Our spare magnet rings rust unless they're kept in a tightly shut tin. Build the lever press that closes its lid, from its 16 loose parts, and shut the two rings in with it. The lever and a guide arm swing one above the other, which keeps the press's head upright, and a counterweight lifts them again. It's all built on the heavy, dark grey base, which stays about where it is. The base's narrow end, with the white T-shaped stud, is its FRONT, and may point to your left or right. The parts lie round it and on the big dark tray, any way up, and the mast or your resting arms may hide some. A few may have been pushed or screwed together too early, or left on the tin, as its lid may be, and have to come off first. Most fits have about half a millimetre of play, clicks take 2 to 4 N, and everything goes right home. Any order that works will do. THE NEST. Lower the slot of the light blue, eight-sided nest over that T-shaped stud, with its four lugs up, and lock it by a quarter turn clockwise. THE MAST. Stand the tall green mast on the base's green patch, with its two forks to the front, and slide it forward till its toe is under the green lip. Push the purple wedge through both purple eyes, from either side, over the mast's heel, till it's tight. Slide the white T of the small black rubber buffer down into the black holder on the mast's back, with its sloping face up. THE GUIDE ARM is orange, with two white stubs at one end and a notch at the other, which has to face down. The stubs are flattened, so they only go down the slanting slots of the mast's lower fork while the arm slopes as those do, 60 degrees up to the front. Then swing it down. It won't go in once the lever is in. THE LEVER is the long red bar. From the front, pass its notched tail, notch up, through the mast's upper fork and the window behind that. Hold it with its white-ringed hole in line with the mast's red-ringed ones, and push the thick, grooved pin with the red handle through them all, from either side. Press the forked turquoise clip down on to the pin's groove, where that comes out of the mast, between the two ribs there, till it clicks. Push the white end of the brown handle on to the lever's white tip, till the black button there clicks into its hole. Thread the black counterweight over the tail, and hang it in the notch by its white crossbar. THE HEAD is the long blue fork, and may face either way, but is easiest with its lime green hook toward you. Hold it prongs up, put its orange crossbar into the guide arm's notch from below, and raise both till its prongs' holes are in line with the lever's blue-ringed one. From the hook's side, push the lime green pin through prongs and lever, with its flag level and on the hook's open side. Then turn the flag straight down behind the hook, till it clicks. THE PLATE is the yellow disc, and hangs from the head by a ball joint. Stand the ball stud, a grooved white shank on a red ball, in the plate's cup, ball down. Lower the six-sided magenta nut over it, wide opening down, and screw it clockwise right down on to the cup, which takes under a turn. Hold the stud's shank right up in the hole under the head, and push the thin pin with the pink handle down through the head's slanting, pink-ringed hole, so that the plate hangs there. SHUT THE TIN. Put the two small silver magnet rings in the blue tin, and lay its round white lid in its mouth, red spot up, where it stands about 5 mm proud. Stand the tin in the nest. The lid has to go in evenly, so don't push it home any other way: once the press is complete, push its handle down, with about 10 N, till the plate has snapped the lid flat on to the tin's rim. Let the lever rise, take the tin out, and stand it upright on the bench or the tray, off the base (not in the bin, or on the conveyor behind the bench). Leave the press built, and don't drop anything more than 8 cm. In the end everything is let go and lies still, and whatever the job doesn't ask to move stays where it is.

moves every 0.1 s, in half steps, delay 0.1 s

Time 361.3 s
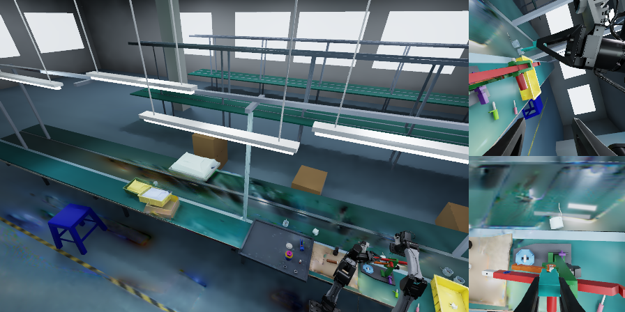C532 R794868497518588544592500462021 L760867483599504488500405468054

R495508479493500502490 L508508496
R495504484 L502506497
R496498489
R498490493
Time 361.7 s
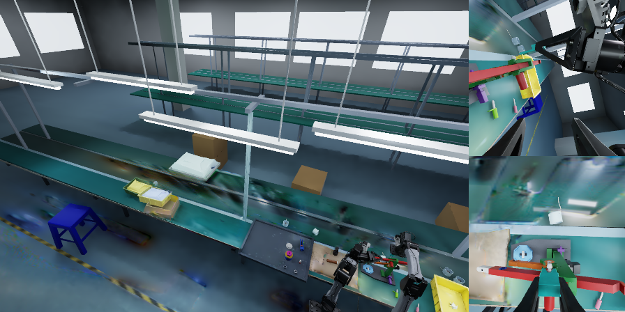C532 R794870495516590540593500462021 L761869482599506486501405469054

R498490496
R500490497
R500494500
hold
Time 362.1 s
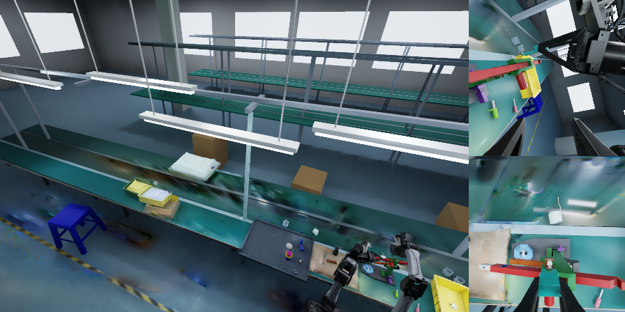C532 R794869494517590541593500462021 L761869482599506485501405469054

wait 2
R500504500
R500508500499500502490
R500512497496500502490
R500510500
R500512500
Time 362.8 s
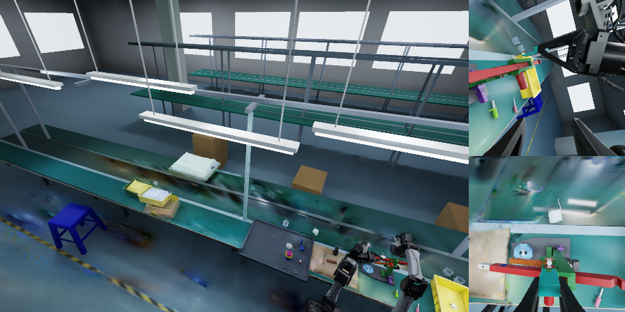C532 R794869493517590540593500462021 L761869482599506485501405469054

R501516498496500502490
R500518500
R502514501496500502490
R500516503
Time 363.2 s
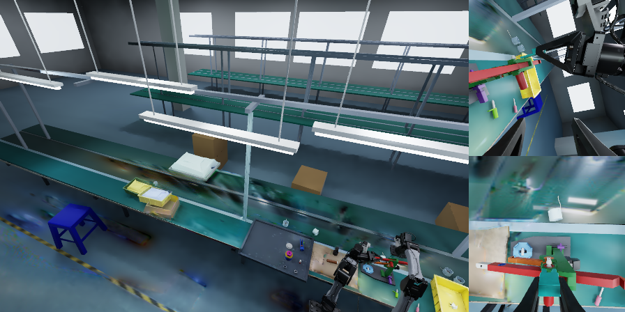C532 R794871493516591539592500462021 L761869482599506485501405469054

R502516504
R502520504496500502490
R501520506496500502490
R502520507496500502490
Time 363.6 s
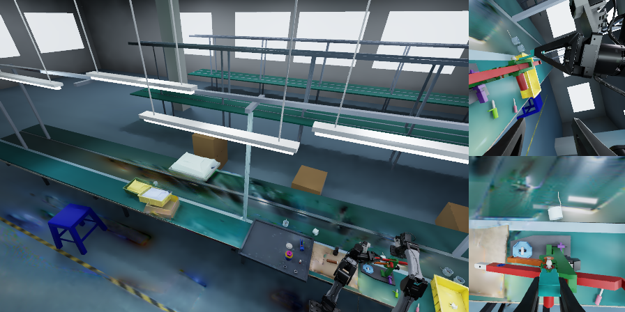C532 R794871493516591538592500462021 L761869482599506485501405469054

R502522507493500502490
R502526507493500502490
R502528507493500502490
R502532507492500504490
R502534507492500504490
R502534507492500504490
R502534507492500504490
R504532508492500504490
R504532508492500504490
R502530507492500504490
R501520506
R500508503
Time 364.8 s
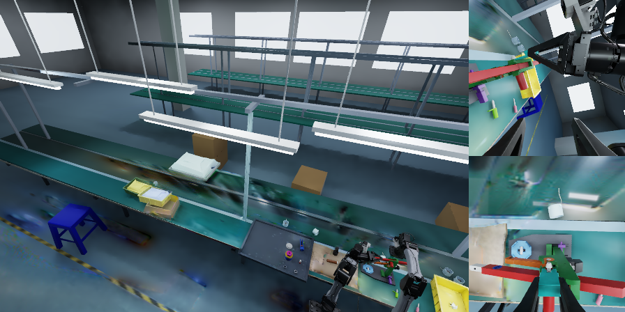C532 R794875493514593535592500462021 L761869482599506485501405469054

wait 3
R498500503501500498490
R496504505
R498506506502500497490
R498510506
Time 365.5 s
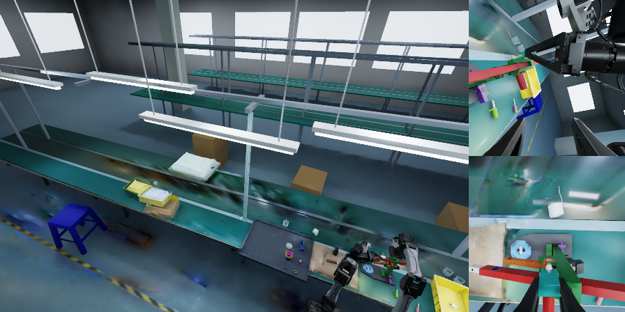C532 R794876493514593534592500462021 L761869482599506485501405469054

R501510506
R499510502
hold
R498504499
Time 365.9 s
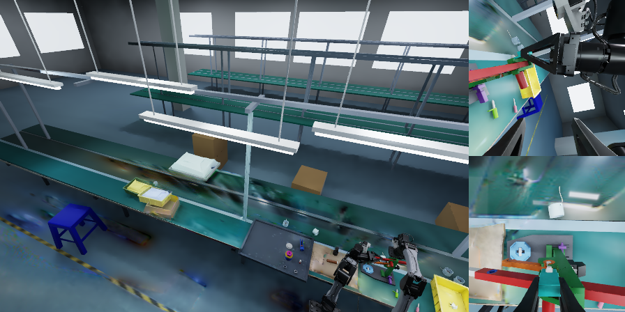C532 R794878494514593535592500462021 L761869482599506485501405469054

hold
R498504499
R498504499
R498504499
R498504499
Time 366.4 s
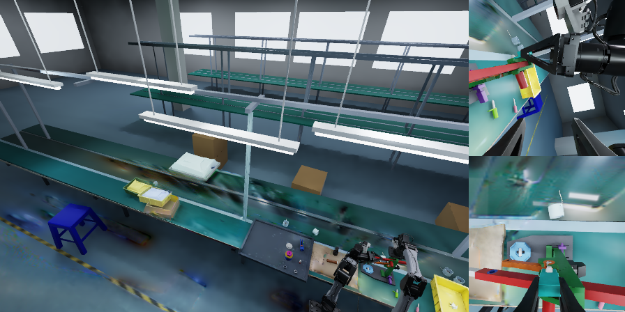C532 R794878494514592535592500462021 L761869482599506485501405469054

R498504499
hold
R500504497
hold
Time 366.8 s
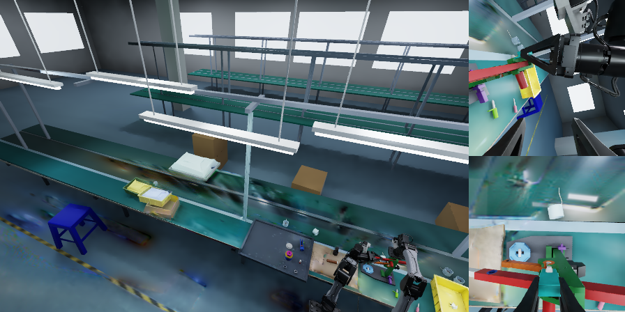C532 R794878494515592536592499462021 L761869482599506485501405469054

hold
hold
R501504498499500502520
R501502498499500502520
R501502498499500502517
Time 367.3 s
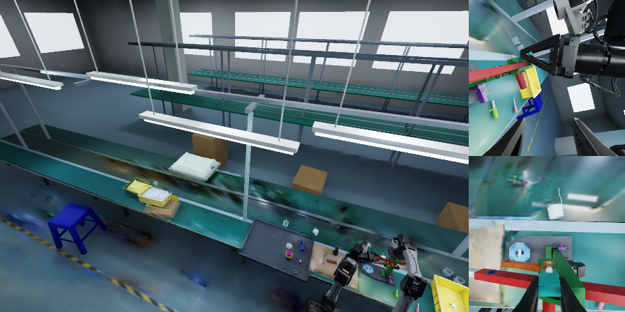C532 R794879494515592535592499462031 L761869482599506485501405469054

R502494501
R500494503
R499494502
R500494503
R500494503
R499494504
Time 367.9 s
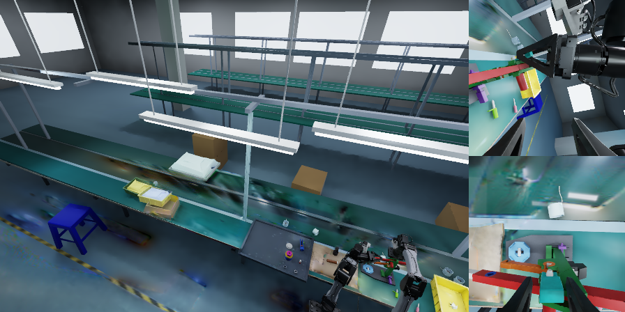C532 R794879494515592535593499462039 L761869482599506485501405469054

R499492504
R500492503
R500492503
R499494502
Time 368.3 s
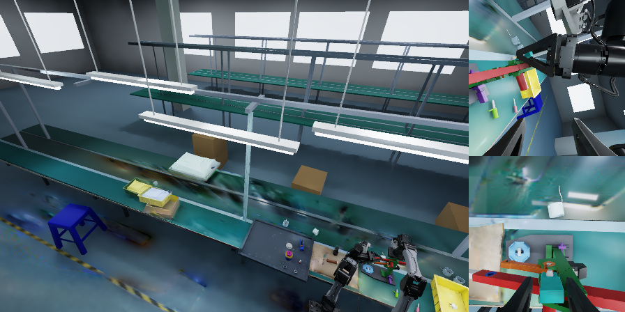C532 R794879494515593534593499462039 L761869482599506485501405469054

R499496502
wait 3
R498496499 L480514517496492509500
R500494497 L459528535490486517500
R498490493 L447540548485478527500
R496486492500498500500 L436544560483470533500
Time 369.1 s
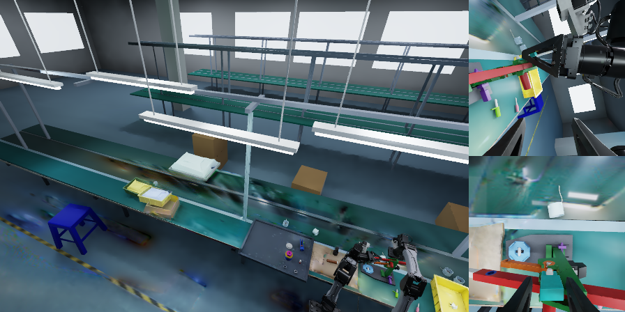C532 R794879494515593534593499462039 L760871484599509487505405471054

R496480489 L437540555485466537500
R493474485499500502500 L441540553489466539500
R493466485500500500500 L444540553491466543500
R495460486 L444538556491466546500
